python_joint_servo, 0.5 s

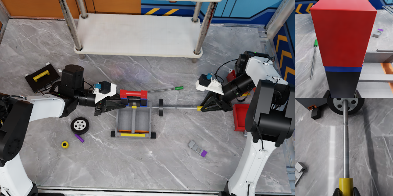R joints -10 127 93 -84 -40 -101, 331 -252 52, -25 69 -68, 93 -1 -36, 16. L joints -18 111 50 20 66 41, 328 35 82, 2 -96 -27, -100 0 -6, 26. Camera -43 -40 890, 43 -1 -90, 2 -100 2
right.servo_j([-0.168, 2.218, 1.620, -1.458, -0.690, -1.759])
right.gripper.move(0.016)
left.servo_j([-0.312, 1.930, 0.876, 0.351, 1.144, 0.715])
left.gripper.move(0.026)

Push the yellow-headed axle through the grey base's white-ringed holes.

right.servo_j([-0.166, 2.292, 1.669, -1.500, -0.705, -1.789])
right.gripper.move(0.001)
left.servo_j([-0.317, 1.930, 0.876, 0.357, 1.144, 0.716])
left.gripper.move(0.013)
